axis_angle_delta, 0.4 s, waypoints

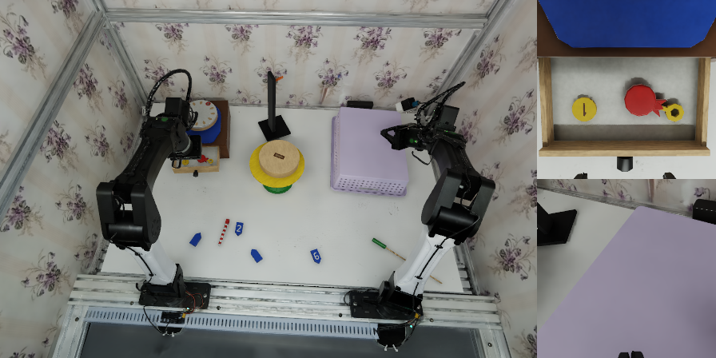R 515 -326 155, 61 58 -54, 51 -81 -30, 0. L 407 301 148, 35 3 -94, 10 -100 0, 40. Camera -140 16 950, 50 3 -86, 5 -100 -1

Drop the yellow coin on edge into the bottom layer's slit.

right position: 0.0 0.0 0.0; rotation: 0.66 0.71 -0.25 0.1
left position: -0.3 0.4 -1.0; rotation: 0.17 0.20 -0.97 23.2; gripper: 4.0
